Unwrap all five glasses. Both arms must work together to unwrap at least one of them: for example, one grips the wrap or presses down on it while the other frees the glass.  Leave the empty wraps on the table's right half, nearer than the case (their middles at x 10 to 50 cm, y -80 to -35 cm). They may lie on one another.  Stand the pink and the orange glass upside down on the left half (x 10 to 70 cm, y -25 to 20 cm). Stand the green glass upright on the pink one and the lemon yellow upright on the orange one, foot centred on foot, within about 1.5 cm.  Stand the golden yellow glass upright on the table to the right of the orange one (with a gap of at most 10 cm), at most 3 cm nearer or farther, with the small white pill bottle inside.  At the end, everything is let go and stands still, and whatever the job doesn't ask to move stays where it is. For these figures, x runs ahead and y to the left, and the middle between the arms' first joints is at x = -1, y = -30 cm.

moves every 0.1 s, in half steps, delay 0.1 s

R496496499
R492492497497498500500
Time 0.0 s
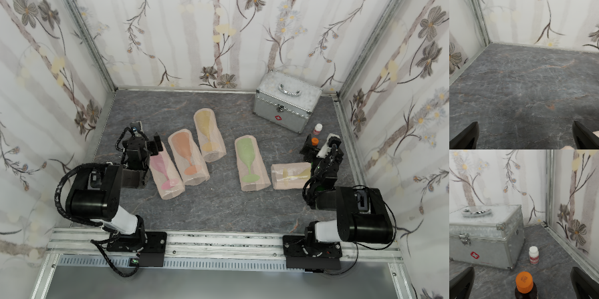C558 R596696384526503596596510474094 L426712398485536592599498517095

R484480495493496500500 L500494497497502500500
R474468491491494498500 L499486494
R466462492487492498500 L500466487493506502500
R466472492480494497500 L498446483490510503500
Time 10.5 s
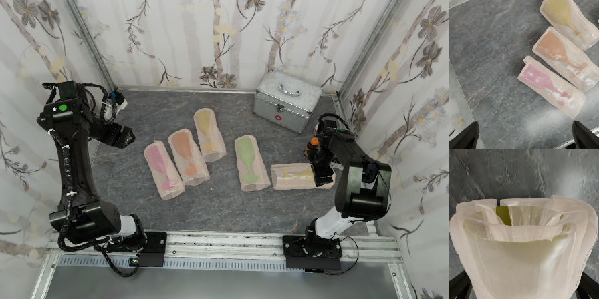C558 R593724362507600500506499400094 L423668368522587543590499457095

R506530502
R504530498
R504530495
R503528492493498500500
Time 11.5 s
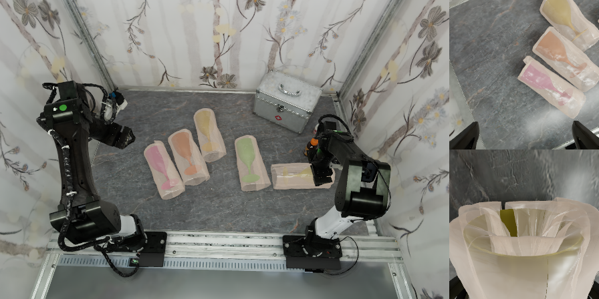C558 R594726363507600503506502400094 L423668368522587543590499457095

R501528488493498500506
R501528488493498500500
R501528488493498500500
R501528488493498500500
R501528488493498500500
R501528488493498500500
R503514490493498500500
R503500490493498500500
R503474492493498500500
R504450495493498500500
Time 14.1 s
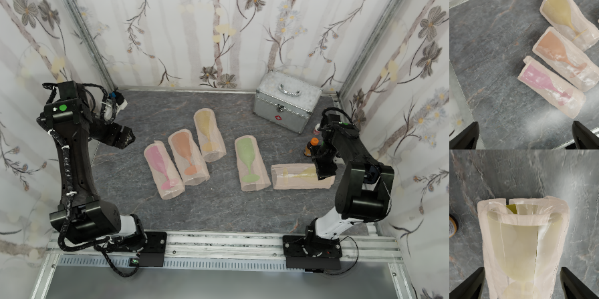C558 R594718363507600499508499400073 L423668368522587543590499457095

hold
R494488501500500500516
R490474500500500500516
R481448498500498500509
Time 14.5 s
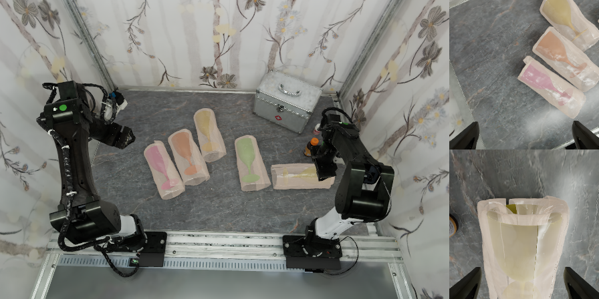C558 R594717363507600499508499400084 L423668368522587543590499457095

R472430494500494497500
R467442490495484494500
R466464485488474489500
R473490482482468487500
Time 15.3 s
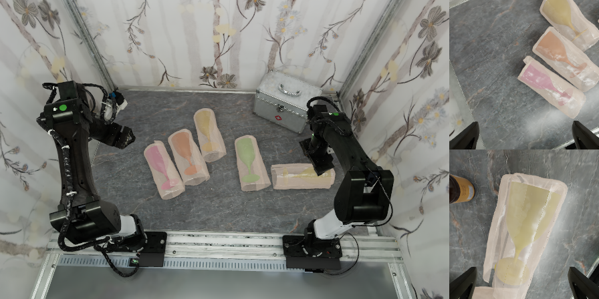C558 R585705362516599500533495406089 L423668368522587543590499457095

R477508497483452480500
R478506496481452478500
R478506496483452477500
R478506496483452477500
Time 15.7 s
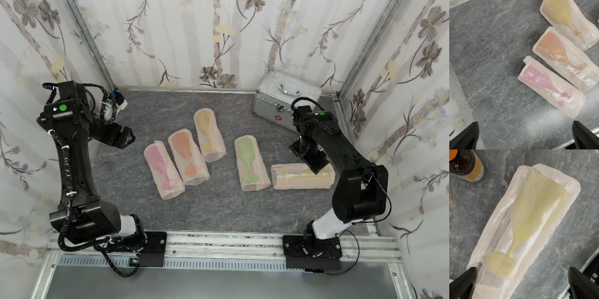C558 R581705362525597500555486418089 L423668368522587543590499457095

R478506496483452477500
R480506497483454477500
R480504497483454477500
R476504495483454477500
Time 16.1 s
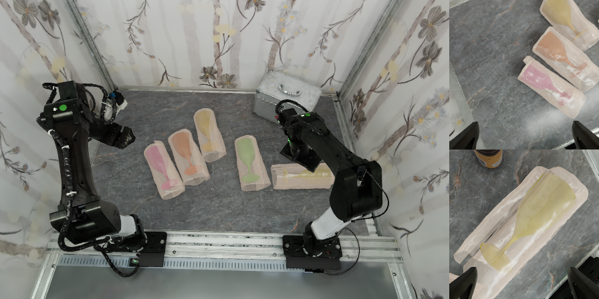C558 R576705362534594502572475435089 L423668368522587543590499457095

R475502493482454474500
R475500493482452474500
R475500493483452472500
R476498492483452472500
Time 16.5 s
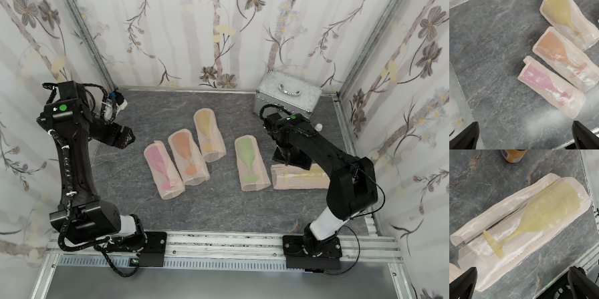C558 R571705361542591506581466453089 L423668368522587543590499457095

R475498493482452471500
R475500493482454471500
R475502496482454471500
R476506495480454470500
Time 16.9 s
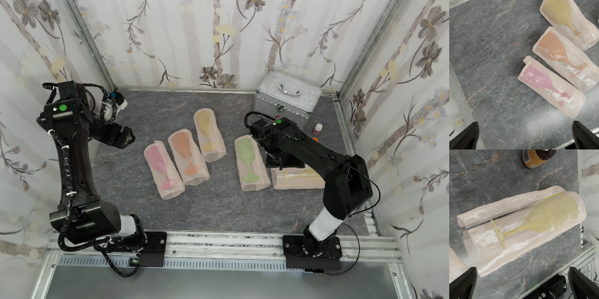C558 R565704360549586512586454477089 L423668368522587543590499457095

R477510497480452470500
R477512497481452468500
R478512499481452468500
R480518500482454471500
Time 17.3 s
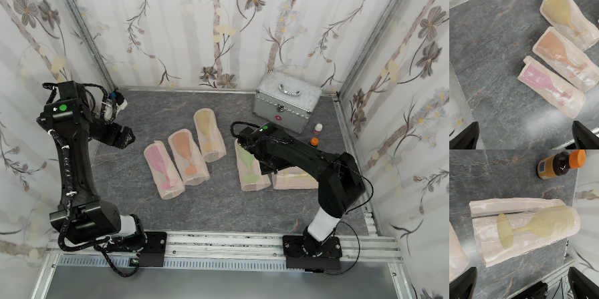C558 R559704359555581521582443505089 L423668368522587543590499457095

R484526501480456470500
R489532502482462474500
R493536502485470476500
R495536504487476480500
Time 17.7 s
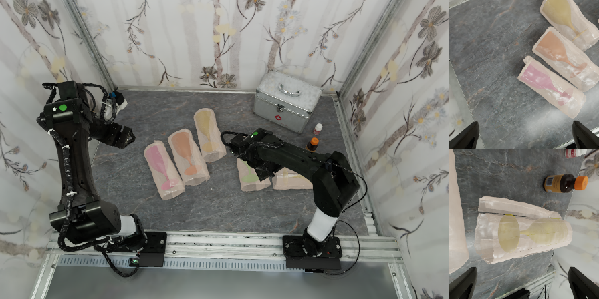C558 R556705359558577527573436524089 L423668368522587543590499457095

R495534504488480483500
R496530502491482486500
R496530502491484486500
R496532499491484486500
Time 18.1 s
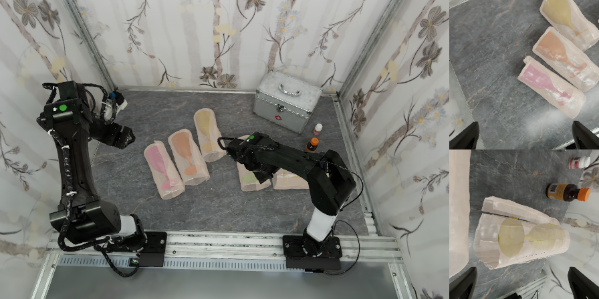C558 R555708360560574530566433535089 L423668368522587543590499457095

R497528500492488487500
R500524497493492490500
R501520498494494491500
R502518497496496492500
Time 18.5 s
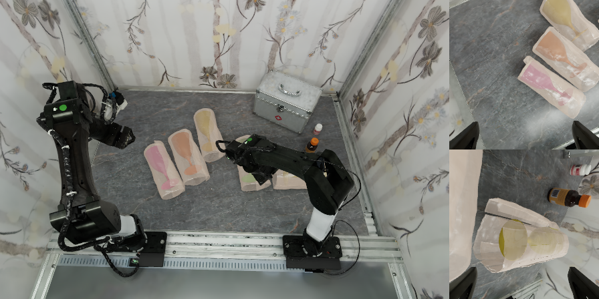C558 R554710361560573532562432539089 L423668368522587543590499457095

R504518495496498492500
R504518495496498492500
R504516495496498495500
R501510498
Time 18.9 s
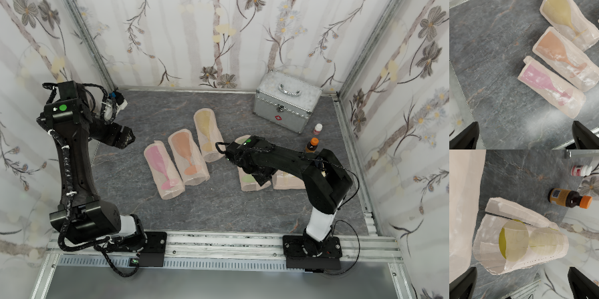C558 R555711360561572531560431541089 L423668368522587543590499457095

hold
hold
hold
hold
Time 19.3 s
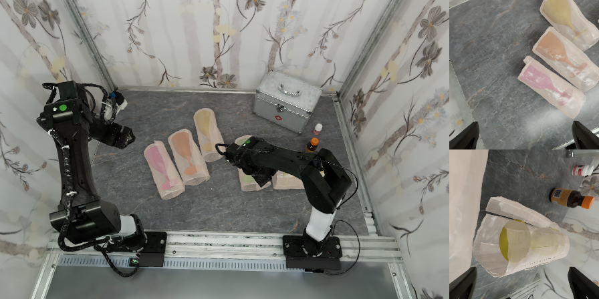C558 R555712360562572531560431541089 L423668368522587543590499457095

R504502501
R509504502
R518510503500502500500
R524512508
R526516512
R526516515
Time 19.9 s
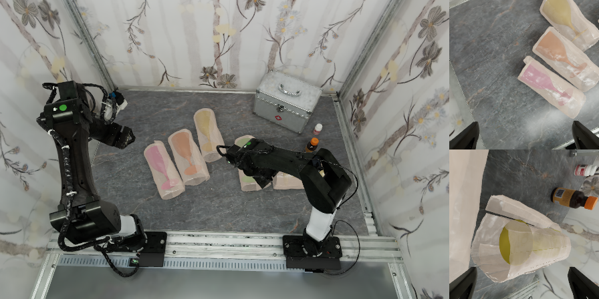C558 R557714360563572531558431543089 L423668368522587543590499457095

R524518515
R521516516504502505500
R520516517505502506500
R518516519505502506500
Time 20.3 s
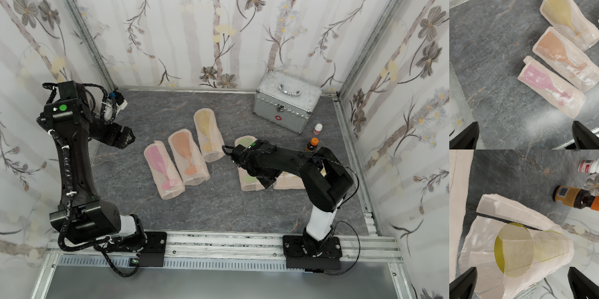C558 R560718361564571530557430543089 L423668368522587543590499457095

R516520519505502506500
R516526519504502508500
R514528518504502508500
R512530517503502510500
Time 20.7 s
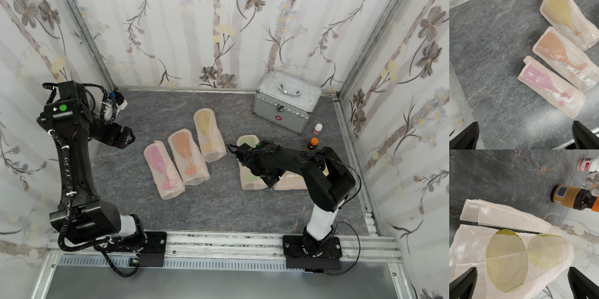C558 R565720363565570530556429543089 L423668368522587543590499457095

R506522515504500508500
R502518511504500508500
R496510505505500504491
R492504501507502500491
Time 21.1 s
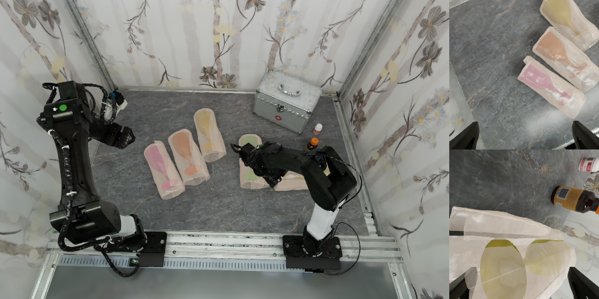C558 R567722364565569531556429542087 L423668368522587543590499457095

R490490497510502493468
R489480492515502484473
R489470492517502478462
R493462492520504477475
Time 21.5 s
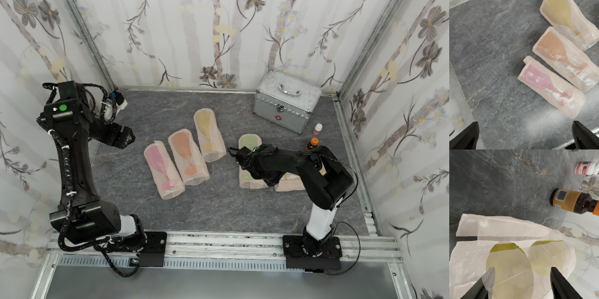C558 R565722364567565535552425541048 L423668368522587543590499457095

R498456493523504477464
R503452490524506475477
R508446489528508486480
R506460485534516505489
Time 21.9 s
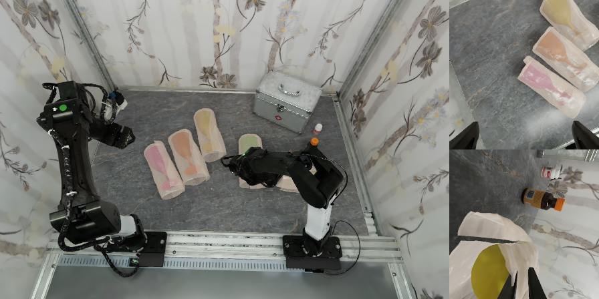C558 R565713364577545546530412536011 L423668368522587543590499457095

R515454486538516516492
R517450488543516523494
R516456489539514525495
R513462492536512522500
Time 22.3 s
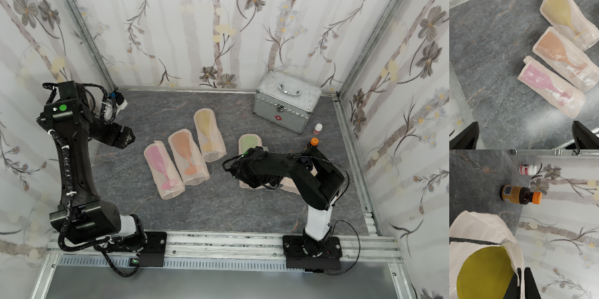C558 R567706363579536550528407524005 L423668368522587543590499457095

R510476493524510515500
R508486493516508512496
R505490494512506511496
R505490494510506510496
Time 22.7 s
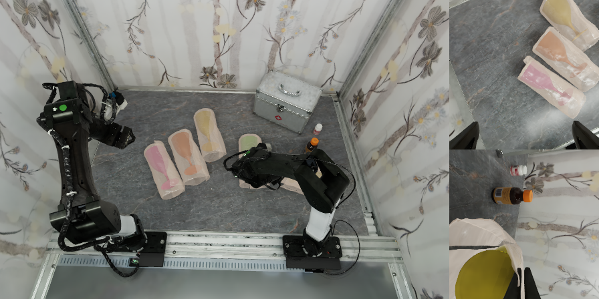C558 R568703363579535551532406515005 L423668368522587543590499457095

R505490494508504509496
R505492494508504509496
R504494495506504509496
R502496497504504505496
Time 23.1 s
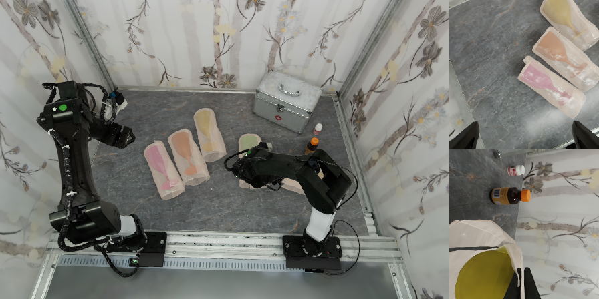C558 R568702362578535552534407512005 L423668368522587543590499457095

R500500497
hold
hold
R498504499
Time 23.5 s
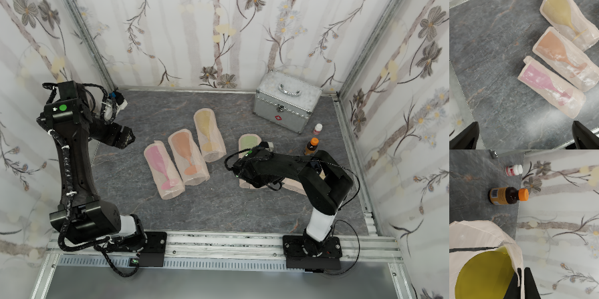C558 R568702362578535552535407509005 L423668368522587543590499457095

R498504499
R497504500
R497504500
R497504500
R499504502
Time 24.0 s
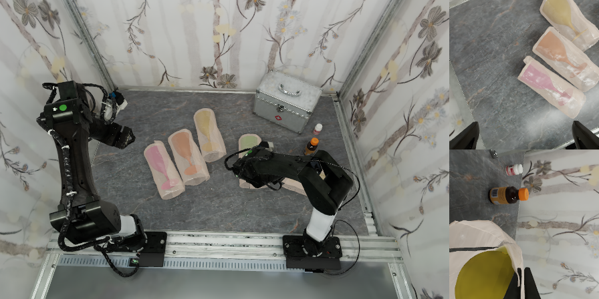C558 R568701362578535551536407509005 L423668368522587543590499457095

R499506502
R499506502
R493504502499494502496
R488502503499488502496
R472498507500474503496
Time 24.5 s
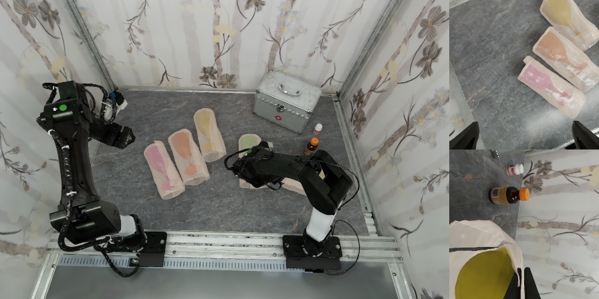C558 R568702362578535551535407511005 L423668368522587543590499457095

R460492507504462505496
R452486507507454510496
R451484508510448510496
R454488501511446508496
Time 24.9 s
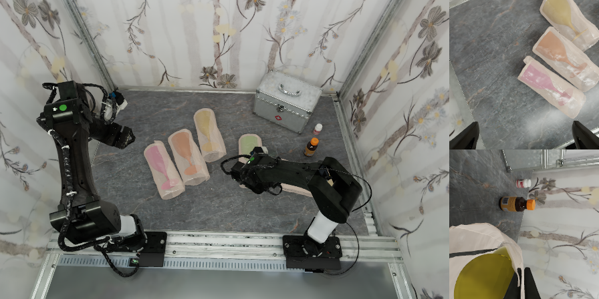C558 R564702361568539563533408521005 L423668368522587543590499457095

R457490497511446506496
R455490493510446507496
R453488492511446508496
R453488492510446510496
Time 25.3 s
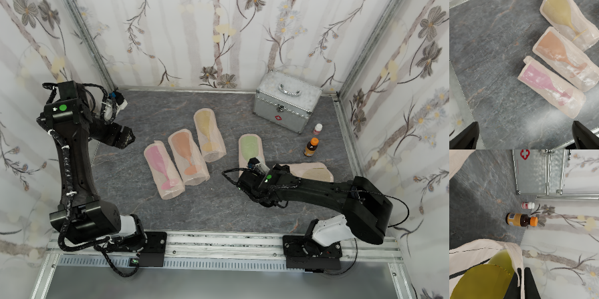C558 R560702357548539579526408530005 L423668368522587543590499457095

R454490495508446509496
R453490502506446509496
R452492507506444509496
R449490511506440509496
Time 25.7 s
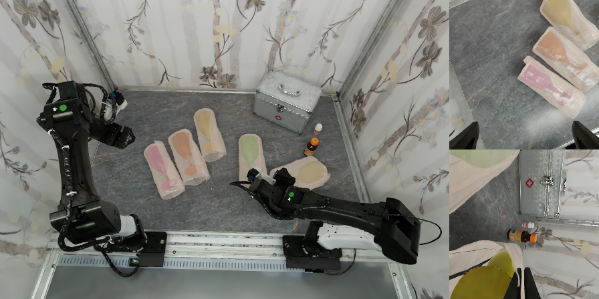C558 R557702355525538589518408535005 L423668368522587543590499457095

R448490513504438508496
R445490513503436510496
R440492510503432510496
R444494511501434508496
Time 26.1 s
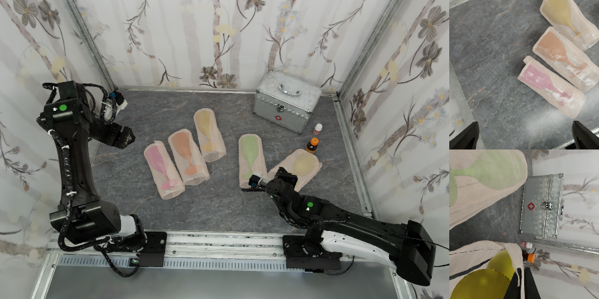C558 R554701356503539592510408538005 L423668368522587543590499457095

R447498510501434508496
R453498512502440507496
R458500513504444505496
R462502511503446502496
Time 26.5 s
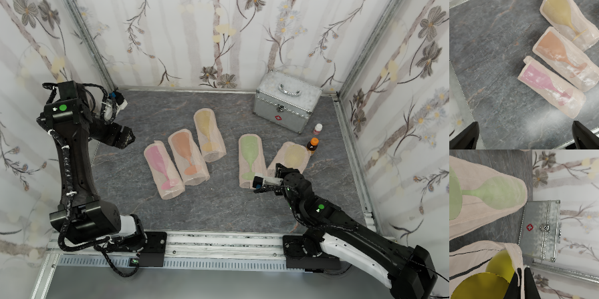C558 R552700359480539590504409540005 L423668368522587543590499457095

R466504512503448502496
R475508513506454502496
R482512514507458500496
R490516513510460500496
